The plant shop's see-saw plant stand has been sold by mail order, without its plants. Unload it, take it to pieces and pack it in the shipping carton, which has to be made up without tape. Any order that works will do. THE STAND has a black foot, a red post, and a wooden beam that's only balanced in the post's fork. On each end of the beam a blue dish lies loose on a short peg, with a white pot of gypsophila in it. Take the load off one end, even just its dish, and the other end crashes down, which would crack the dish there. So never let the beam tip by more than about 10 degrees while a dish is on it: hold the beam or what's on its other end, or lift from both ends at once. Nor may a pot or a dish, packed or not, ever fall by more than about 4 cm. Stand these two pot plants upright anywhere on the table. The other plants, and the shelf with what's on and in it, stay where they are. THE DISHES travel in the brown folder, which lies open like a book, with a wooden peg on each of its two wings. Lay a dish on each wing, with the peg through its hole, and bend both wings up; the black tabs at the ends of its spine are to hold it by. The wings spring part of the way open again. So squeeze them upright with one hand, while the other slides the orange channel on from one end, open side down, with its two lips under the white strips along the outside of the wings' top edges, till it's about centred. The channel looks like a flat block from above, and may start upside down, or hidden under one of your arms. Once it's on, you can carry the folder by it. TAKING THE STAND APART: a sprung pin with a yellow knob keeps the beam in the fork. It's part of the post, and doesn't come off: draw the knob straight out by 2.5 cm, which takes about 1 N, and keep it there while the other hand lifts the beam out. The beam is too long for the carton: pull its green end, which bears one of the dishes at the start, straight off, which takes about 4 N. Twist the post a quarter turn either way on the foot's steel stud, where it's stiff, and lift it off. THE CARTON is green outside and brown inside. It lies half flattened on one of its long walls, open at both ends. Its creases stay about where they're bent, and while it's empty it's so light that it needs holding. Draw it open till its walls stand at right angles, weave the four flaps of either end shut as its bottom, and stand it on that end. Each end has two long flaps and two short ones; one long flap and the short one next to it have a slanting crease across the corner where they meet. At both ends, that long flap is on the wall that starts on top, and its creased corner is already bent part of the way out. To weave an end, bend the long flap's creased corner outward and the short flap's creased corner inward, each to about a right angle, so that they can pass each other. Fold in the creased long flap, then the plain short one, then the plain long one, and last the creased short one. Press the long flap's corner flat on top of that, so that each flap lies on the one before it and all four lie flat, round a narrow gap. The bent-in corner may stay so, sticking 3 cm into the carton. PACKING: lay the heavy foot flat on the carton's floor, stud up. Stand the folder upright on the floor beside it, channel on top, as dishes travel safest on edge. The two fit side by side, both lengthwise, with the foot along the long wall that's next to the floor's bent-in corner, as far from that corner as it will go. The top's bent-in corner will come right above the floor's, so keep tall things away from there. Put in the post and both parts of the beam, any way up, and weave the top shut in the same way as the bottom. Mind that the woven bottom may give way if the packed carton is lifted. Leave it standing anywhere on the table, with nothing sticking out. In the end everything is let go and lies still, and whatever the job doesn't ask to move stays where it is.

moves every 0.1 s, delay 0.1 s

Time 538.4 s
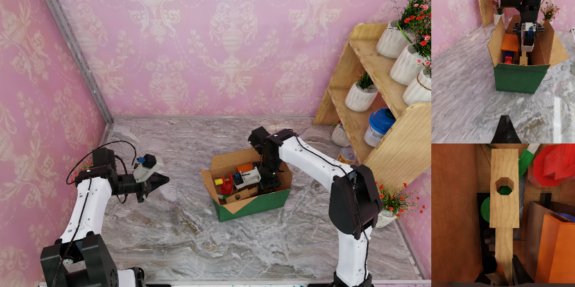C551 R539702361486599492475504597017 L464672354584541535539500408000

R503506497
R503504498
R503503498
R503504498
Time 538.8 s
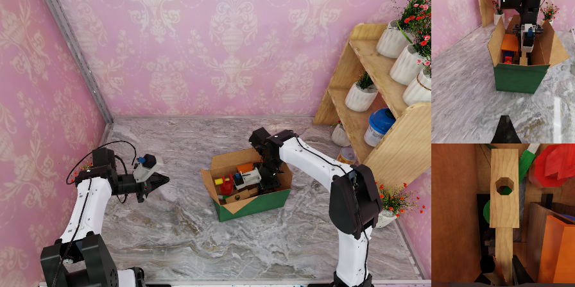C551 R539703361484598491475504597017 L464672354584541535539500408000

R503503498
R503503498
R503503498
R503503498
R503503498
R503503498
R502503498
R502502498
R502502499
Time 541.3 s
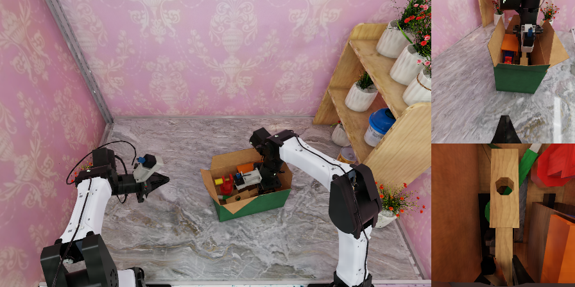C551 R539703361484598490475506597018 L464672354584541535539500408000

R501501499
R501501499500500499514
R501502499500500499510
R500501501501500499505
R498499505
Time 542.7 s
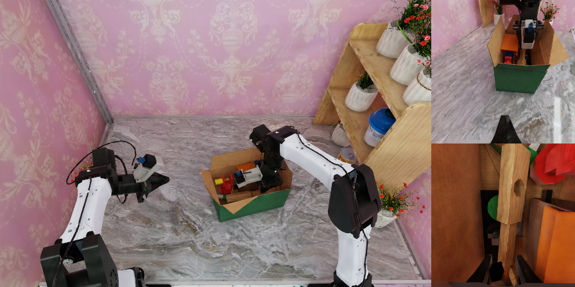C551 R540699361487599490475506597028 L464672354584541535539500408000

R497438495511500506500
R497428492515500509500
R497422490517500511500
R496422490518500512500
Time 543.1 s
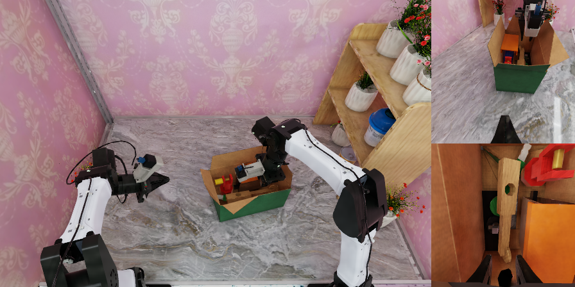C551 R540685361482598500474496597028 L464672354584541535539500408000

R495428488520499511500
R494435485522498508500
R492443478525497505500
R492452472527496503500
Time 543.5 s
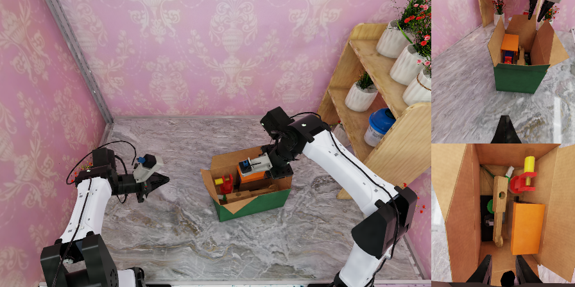C551 R538670358476596514472479594028 L464672354584541535539500408000

R492463467529497502500
R492467468531498503500
R494471483524501504500
R493473485525502506500
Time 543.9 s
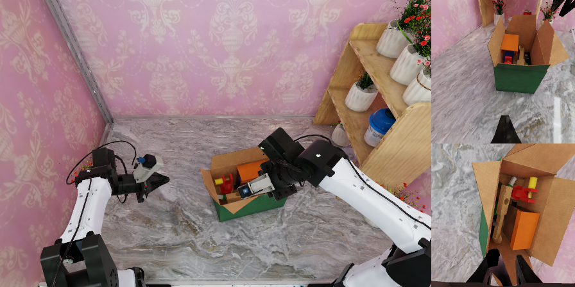C551 R535664343476592531460461583028 L464672354584541535539500408000

R491478484526503506500
R493482483522503506500
R489479480524502508505
R488480483527503510505
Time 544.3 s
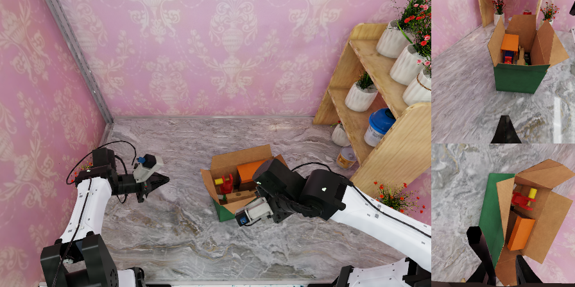C551 R532664334475586545454448573029 L464672354584541535539500408000

R491483487523503509500
R489485488524503510500
R487487492526504511500
R484496492528502511500
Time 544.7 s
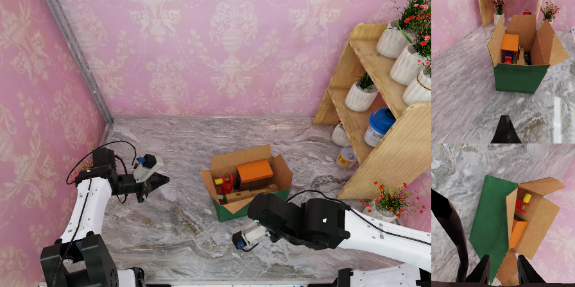C551 R529669326474574562449435557032 L464672354584541535539500408000

R481497496527501512500
R484489506523503514500
R484482512520503515500
R484480513517502515500
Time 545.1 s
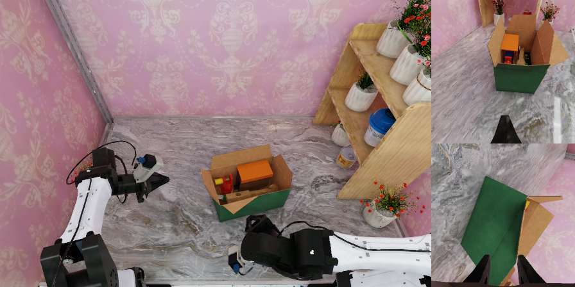C551 R526676323472563573445428542032 L464672354584541535539500408000

R486483511515501513500
R487484509513501512500
R487482508511501511500
R488483507510501511500
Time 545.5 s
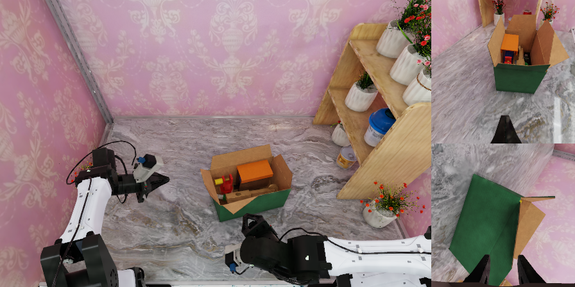C551 R524678325470554579447422533032 L464672354584541535539500408000

R489485506509500510500
R490487506509500509500
R491485505508501509500
R492482505506501510500
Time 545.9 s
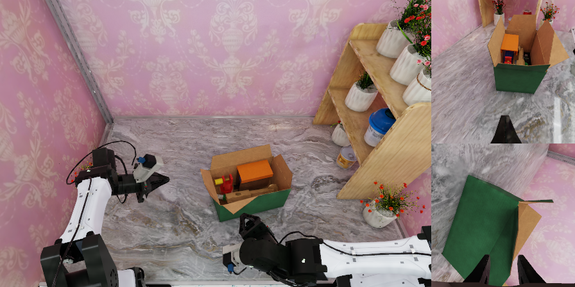C551 R522680326468548581447420527032 L464672354584541535539500408000

R494480504505502510500
R495480503504502510500
R497481503503502509500
R497482503503502508500
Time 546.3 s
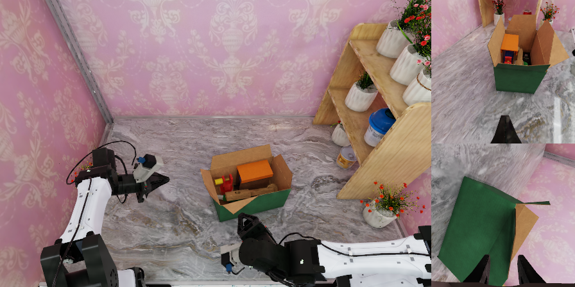C551 R521680327467547582448418525032 L464672354584541535539500408000

R498482503503502508500
R498482502503502508500
R498482502503502509500
R498482502503502509500
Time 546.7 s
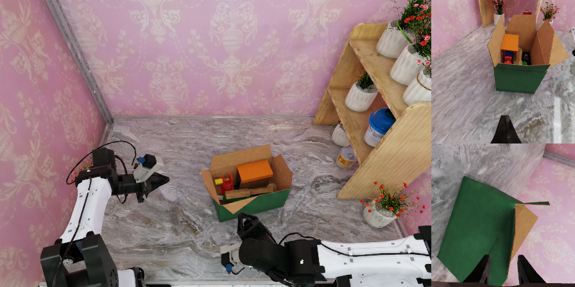C551 R521680327467547582448419525032 L464672354584541535539500408000

R498482503503503509500
R498482503503503509500
R498482503503503509500
R498482503503503509500
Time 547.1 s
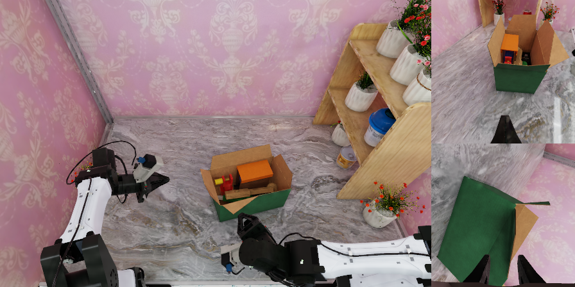C551 R521680327467547582448419525032 L464672354584541535539500408000

R498482502503503509500
R498482502502503509500
R498483502502502508500
R498484501502502508500
R498484501502502507500
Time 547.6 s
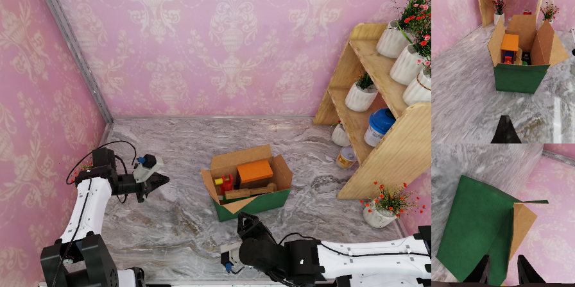C551 R521679327467545583449418525032 L464672354584541535539500408000

R498484501502502507500
R498485501501501507500
R497485501501501507500
R497485501501501507500
R497485501501501507500
R497485501501501507500
R497485501501501507500
R497485501501501507500
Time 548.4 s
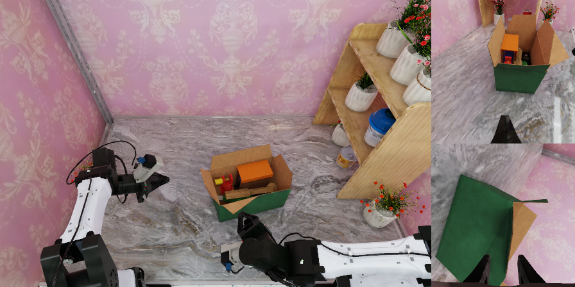C551 R521679327467545583449417524032 L464672354584541535539500408000

R498486501501501507500
R498488501501501506500
R498492500501501504500
R499495500
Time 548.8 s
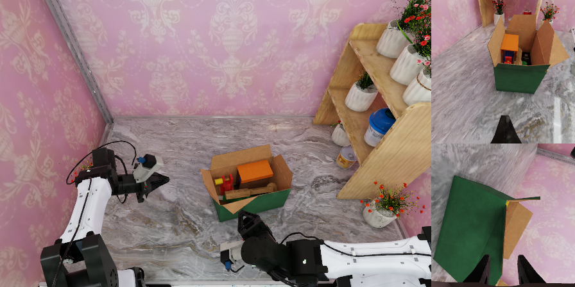C551 R520677327465543583453415524032 L464672354584541535539500408000

R499496500
R499496500
R496500504501502502500
R494504507503503503500
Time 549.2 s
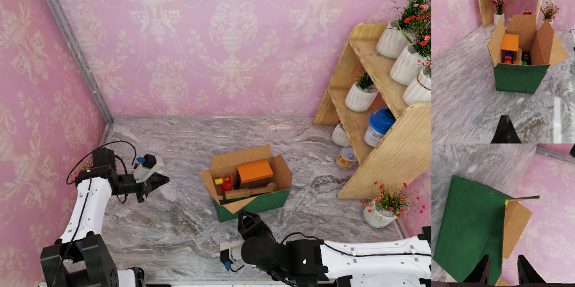C551 R520676328465542584453415524032 L464672354584541535539500408000

R492506512503503502500
R492511514502502500500
R496511512
R497512510
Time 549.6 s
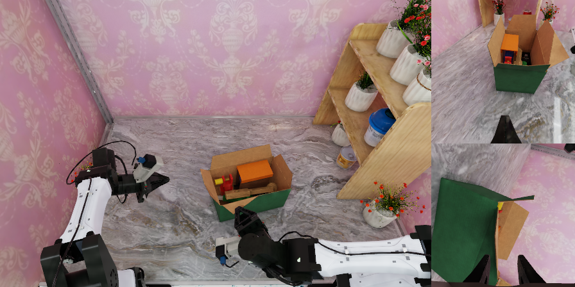C551 R518676331466539586458412523032 L464672354584541535539500408000

R496513508
R496516508500499497500
R496516505499498496500
R496517504499498496500
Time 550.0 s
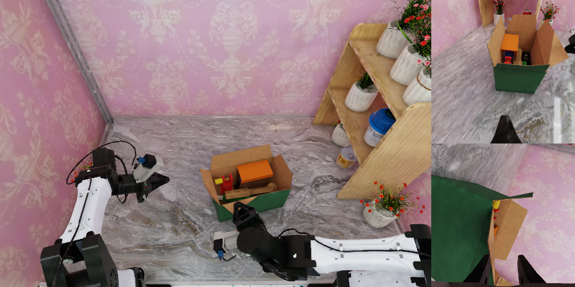C551 R517676334467537587460411522032 L464672354584541535539500408000

R497517506498498496500
R496519507498498495500
R496519508498497495500
R497518505498497495500
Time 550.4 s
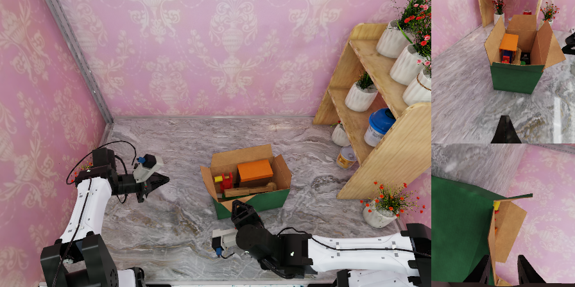C551 R516676336467536587460411522032 L464672354584541535539500408000

R499517502498497495500
R500517500498498495500
R500516500498498495500
R500516500498498495500
